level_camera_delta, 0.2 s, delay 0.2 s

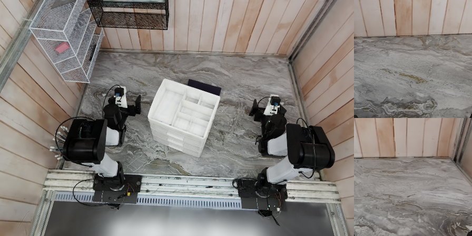R 404 828 512, 18 15 97, 98 -4 -17, 94. L -224 828 550, 18 20 96, 98 -4 -17, 94. Camera 934, 0 88 47, 100 0 0

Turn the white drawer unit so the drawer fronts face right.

L506481492496507503453
